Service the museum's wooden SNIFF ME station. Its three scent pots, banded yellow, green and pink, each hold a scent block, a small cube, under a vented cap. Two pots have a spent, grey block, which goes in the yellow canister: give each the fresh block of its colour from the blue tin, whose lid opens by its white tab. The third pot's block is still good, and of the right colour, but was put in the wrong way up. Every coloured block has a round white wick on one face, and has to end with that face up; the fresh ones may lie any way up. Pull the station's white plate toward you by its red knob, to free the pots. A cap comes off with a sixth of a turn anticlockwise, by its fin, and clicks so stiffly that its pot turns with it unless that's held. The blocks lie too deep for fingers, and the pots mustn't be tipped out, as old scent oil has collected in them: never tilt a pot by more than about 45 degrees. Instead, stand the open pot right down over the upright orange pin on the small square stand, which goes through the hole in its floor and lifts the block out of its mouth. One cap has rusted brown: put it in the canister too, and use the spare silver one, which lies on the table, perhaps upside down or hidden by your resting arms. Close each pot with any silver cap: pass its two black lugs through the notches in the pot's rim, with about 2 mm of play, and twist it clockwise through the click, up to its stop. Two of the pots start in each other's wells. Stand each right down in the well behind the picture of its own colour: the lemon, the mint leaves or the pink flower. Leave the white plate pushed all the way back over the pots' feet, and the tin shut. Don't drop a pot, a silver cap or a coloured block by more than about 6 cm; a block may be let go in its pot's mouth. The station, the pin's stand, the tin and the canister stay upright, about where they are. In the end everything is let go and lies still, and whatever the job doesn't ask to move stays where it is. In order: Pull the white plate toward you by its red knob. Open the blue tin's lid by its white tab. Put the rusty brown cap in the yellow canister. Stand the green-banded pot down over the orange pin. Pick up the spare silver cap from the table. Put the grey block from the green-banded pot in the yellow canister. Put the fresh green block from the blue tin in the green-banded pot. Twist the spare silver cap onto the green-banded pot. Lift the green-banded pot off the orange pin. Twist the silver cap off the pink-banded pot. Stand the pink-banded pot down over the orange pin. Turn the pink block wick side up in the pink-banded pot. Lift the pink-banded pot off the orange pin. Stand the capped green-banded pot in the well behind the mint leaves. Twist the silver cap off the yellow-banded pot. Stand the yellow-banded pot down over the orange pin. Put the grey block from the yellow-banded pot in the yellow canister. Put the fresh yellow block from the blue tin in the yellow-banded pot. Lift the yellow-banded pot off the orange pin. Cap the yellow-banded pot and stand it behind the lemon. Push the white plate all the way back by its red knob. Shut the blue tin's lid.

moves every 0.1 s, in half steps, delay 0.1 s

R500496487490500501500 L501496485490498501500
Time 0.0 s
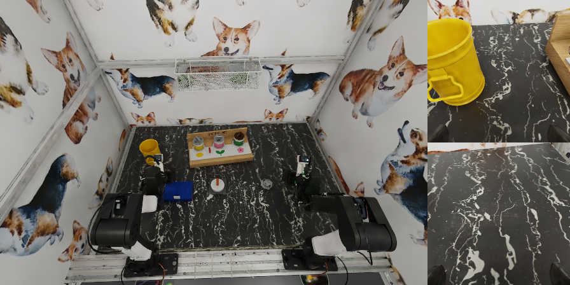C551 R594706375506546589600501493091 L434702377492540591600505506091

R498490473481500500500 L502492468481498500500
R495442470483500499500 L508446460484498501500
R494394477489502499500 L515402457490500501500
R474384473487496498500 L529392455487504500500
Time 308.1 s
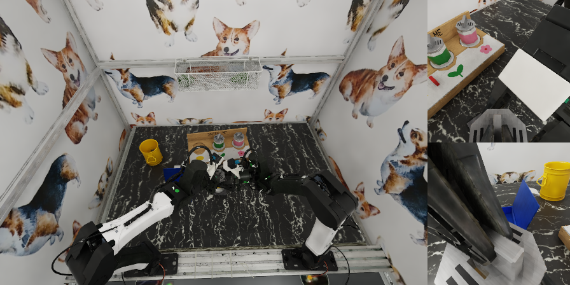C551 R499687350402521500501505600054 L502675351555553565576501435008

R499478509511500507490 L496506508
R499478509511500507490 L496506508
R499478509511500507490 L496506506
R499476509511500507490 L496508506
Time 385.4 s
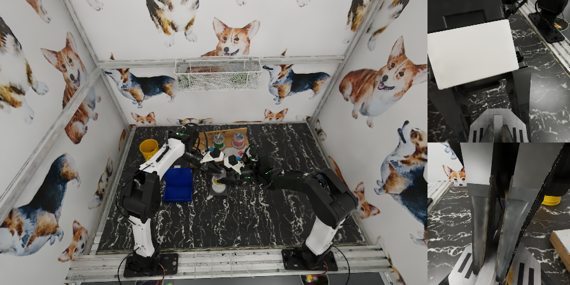C551 R500685353402522498498500600054 L504677353583551478473501404008

R494496483501490502490 L495500485497506503493
R494496483501490502490 L495500485497506503493
R495496485501492502490 L495500485499506503493
R496496487501492502490 L495500485499506503493
R498496486501492502490 L496500487499506503493
R498496486501492502490 L496500487499506503493
R496496487501492502490 L496500487499506503493
R496496487501492502490 L496500487499506503493
R498496486501492502490 L496500487499506503493
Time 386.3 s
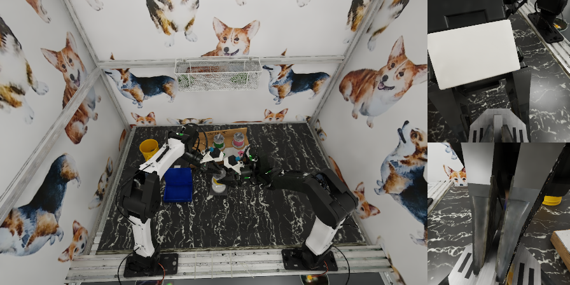C551 R500685353402522498498500600054 L504677352583551477473500404008

R498496486501492502490 L496500487499506503493
R498496488501492502490 L496500489
R498496488501492502490 L499500490
R499496490501492502490 L499500490
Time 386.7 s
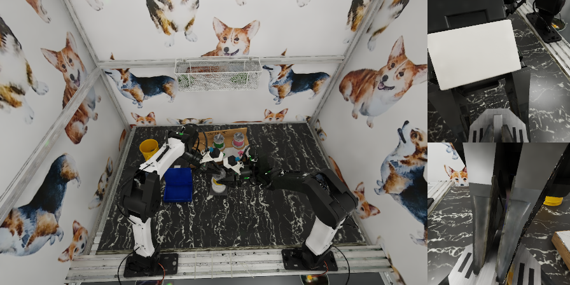C551 R499685352402522498497500600054 L504677352583551476473499404008

R499496490501492502490 L499500490
R499496490501492502490 L499500490
R499496490501492502490 L499500490
R499496490501492502490 L499500490
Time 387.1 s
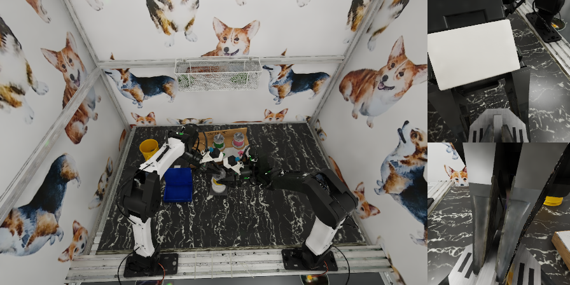C551 R499685352402522498497499600054 L504677352582551476472500404008

R499496490501492502490 L499500490
R499496490499494503490 L499502492
R499496492499494503490 L499502492
R499498492 L500502494
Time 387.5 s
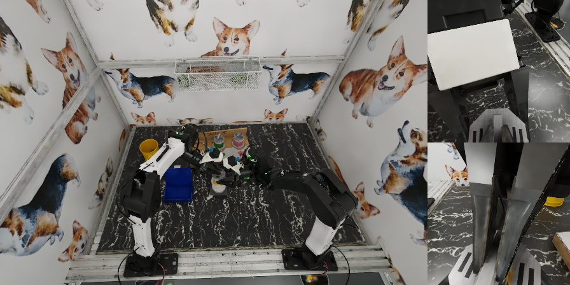C551 R499685352402522497497499600054 L504677352582551476472500404008

R500498494 L500502494
R500496494 L501502496
R500498494 L501502496
R500498494498496501538 L501502496
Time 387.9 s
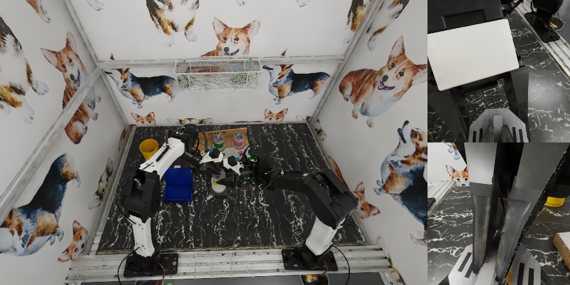C551 R499685352402521497496499600054 L504677351582551475471500404008

R500498494498496501538 L501502496
R501502504499502498525 L503498501
R504514518498512494500 L503488510496492495493
R504520524498518492500 L503486510496492493493
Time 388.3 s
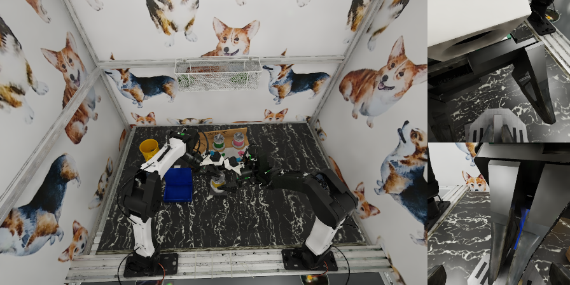C551 R499681347402516486485498599090 L503679349579555473467500405008

R503522528497520490500 L505486509496492493493
R504524530496522489500 L507486508496494493493
R504526530496524489500 L507486508496494493493
R530532522495518485500 L507486508498494492493
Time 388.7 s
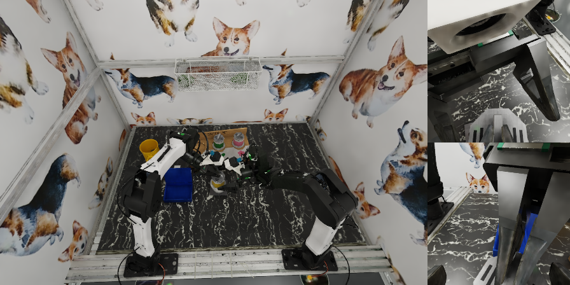C551 R499681347402515484484497599090 L503679349579555473468500405008

R556538511493512484500 L505486509498494492493
R596532536489526480500 L484484507496494495493
R627532566484544478500 L459480505494494496493
R609532576479564469500 L442478536497482497493
